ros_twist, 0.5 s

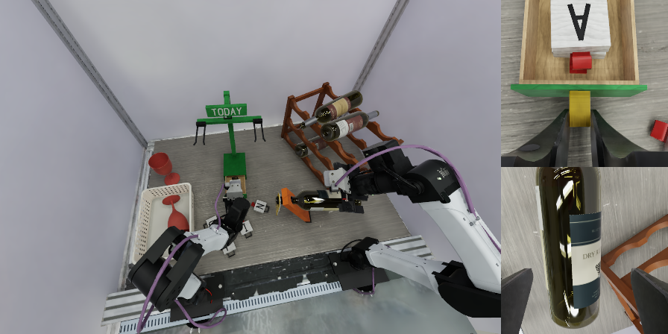R 186 -210 263, 32 47 -82, 95 -18 26, 87. L 309 121 35, 87 -9 -49, -10 -99 0, 16. Camera -27 107 824, 53 -8 -84, -17 -99 -1

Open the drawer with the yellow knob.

right_twist: {linear: {x: 0.000, y: 0.000, z: 0.000}, angular: {x: 0.00, y: 0.00, z: 0.00}}
right_gripper: {position: 0.088}
left_twist: {linear: {x: -0.001, y: -0.001, z: 0.002}, angular: {x: 0.00, y: -0.01, z: 0.00}}
left_gripper: {position: 0.000}
